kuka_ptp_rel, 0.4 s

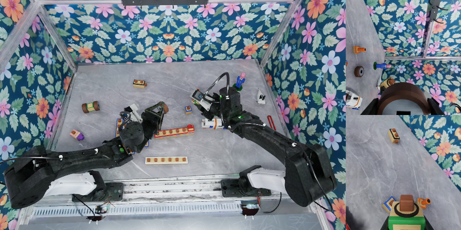R joints 22 69 38 3 -14 -36, 332 -123 184, 69 54 -49, 73 -53 43, 32. L joints -57 68 25 40 -28 -89, 264 38 239, 87 -49 -6, 3 -6 100, 52. Camera -148 10 877, 51 -2 -86, -3 -100 1

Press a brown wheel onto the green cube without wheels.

R: PTP_REL {A1 1.96, A2 2.93, A3 -0.44, A4 8.80, A5 -2.94, A6 -12.05}
R: GRIP(0.0)
L: PTP_REL {A1 -0.05, A2 -0.19, A3 0.08, A4 -0.48, A5 -0.09, A6 -0.18}
L: GRIP(10.5)
